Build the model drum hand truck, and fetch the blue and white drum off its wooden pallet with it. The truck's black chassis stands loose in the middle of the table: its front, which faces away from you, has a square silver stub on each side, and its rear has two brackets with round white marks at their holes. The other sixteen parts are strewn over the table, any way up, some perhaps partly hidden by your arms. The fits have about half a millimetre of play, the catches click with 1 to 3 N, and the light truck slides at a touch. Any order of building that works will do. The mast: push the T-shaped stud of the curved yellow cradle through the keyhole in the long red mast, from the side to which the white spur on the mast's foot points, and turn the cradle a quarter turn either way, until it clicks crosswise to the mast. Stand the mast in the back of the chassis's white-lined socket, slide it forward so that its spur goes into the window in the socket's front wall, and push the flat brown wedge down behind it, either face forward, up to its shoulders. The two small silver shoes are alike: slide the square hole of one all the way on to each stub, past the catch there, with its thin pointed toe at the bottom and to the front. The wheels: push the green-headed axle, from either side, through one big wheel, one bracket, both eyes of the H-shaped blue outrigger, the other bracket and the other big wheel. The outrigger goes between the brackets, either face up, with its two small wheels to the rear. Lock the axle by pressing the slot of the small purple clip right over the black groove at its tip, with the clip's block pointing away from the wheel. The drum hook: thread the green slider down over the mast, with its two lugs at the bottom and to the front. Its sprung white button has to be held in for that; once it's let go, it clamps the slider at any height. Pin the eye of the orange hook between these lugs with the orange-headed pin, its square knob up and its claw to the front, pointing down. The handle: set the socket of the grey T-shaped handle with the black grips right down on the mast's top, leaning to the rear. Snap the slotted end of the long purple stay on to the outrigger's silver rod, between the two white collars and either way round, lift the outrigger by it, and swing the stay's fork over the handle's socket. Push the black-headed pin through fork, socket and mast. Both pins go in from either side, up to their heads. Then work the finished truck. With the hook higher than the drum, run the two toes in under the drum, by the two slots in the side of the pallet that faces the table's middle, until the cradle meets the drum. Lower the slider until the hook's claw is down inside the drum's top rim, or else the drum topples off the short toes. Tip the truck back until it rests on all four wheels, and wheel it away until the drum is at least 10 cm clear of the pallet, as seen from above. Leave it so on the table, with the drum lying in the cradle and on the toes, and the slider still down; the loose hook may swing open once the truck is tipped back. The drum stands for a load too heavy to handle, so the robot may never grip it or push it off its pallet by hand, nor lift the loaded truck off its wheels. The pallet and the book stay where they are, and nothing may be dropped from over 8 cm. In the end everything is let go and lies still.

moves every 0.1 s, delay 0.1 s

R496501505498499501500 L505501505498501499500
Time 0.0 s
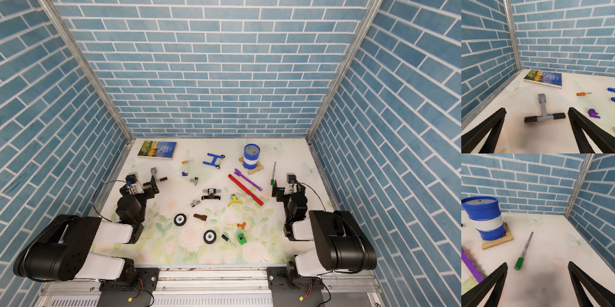C550 R568675355510529595599492493092 L399670347475514596597499525091

R492501509496499502500 L510502511496503498500
R483500519492497505500 L519503521491505496500
R475497526489497507500 L527502529488507495500
R480497522491498507500 L523503523489505495500
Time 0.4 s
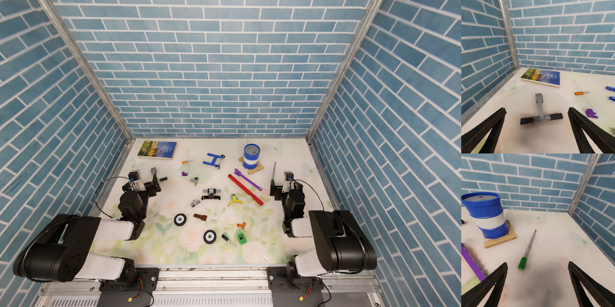C550 R562674361504535594600495497092 L404669354480519596598498521091

R477500517487499507500 L526507520484506495500
R475504514482499508500 L530511517480507494500
R476500513484499507500 L528507515482506495500
R473491510483499507500 L531502511481506495500
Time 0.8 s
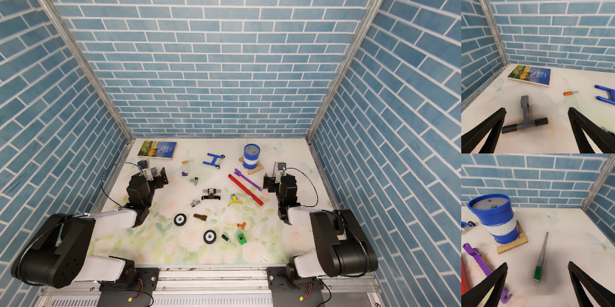C550 R554673367499546589600500501092 L412668361486531594599495516091

R471491503480500506500 L533504505478506495500
R475493499482500505500 L528503502481506496500
R475487492482500504500 L527496495481505496500
R477487484479501504500 L527496488478505496500
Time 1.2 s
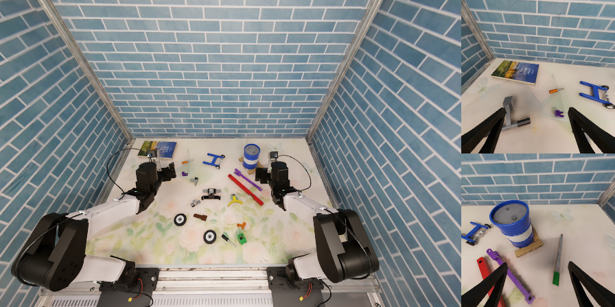C550 R545670370494558581600506504092 L420666364494546589599493511091

R478484484481501503500 L526493487480504497500
R476474477481501502500 L527484480479504497500
R478471467478502501500 L526482470475504498500
R479465455476502500500 L525476457472504498500
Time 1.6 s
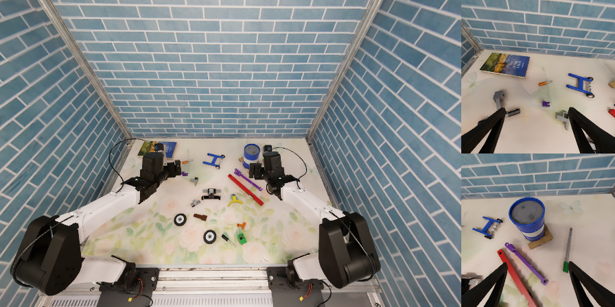C550 R535662366490572569599509505092 L430659362500561579599492507091

R484461448476502499500 L522471448472504499500
R494464439476503497500 L513473436471503501500
R501468434476504495500 L506476429470502503500
R507470431477504493500 L498478425470501504500
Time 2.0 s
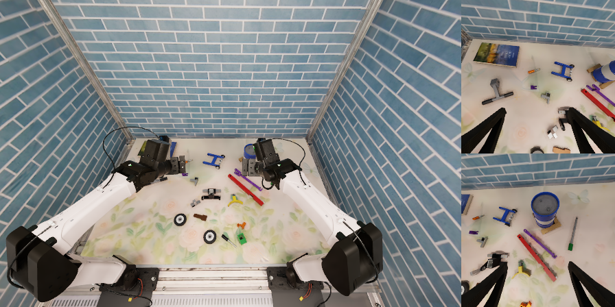C550 R528647354489583555599510504092 L439645351506576565599490502091

R512469430479504492500 L493478423471500505500
R517470433481504492500 L487479424474500506500
R521472436483504492500 L484480426476500506500
R520481450487504493500 L484488441481499506500
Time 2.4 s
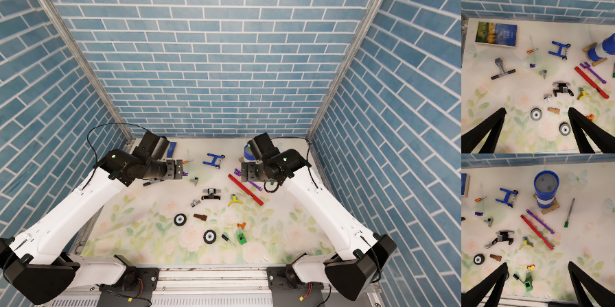C550 R528636337493591540600507503092 L439634334505588548600493502091

R518489463491503494500 L485494456486499505500
R515495475494503494500 L488499469489499504500
R511494482496502496500 L490498476492499503500
R508491486498502497500 L493494481494499502500
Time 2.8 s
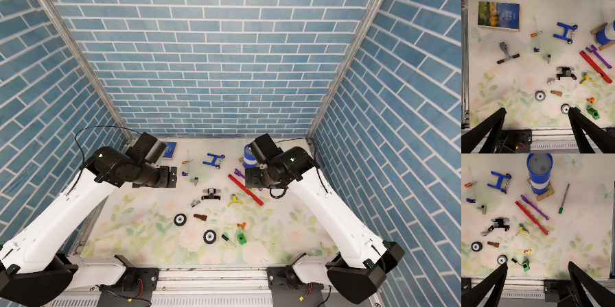C550 R531635329498595532600502501092 L437632324502592538600497503091

R507491490 L495495485496499501500
R506493492 L496496488497500501500
R506494494 L496498490497500501500
R505494496 L497498491
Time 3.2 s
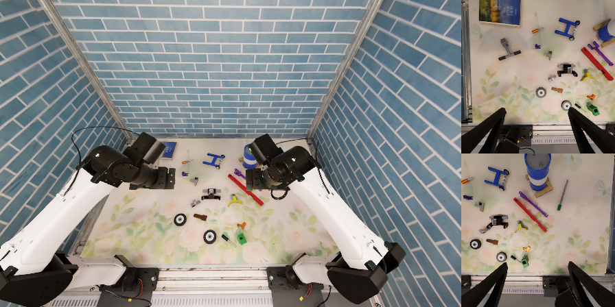C550 R532634327499595531600501500092 L437631323502593537600497504091

R504494497 L497498492
R503496498 L497497492
R502497499 L498497493
L498497495
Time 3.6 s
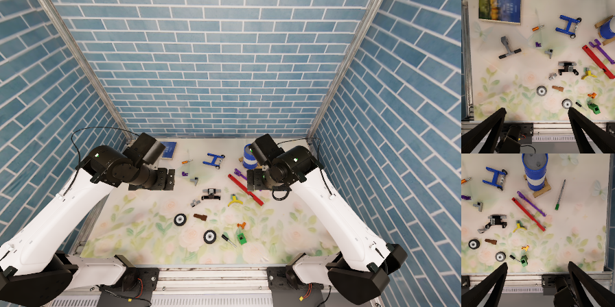C550 R533632327500595532600500499092 L436631322501594535600498503091

L499499497
hold
hold
hold
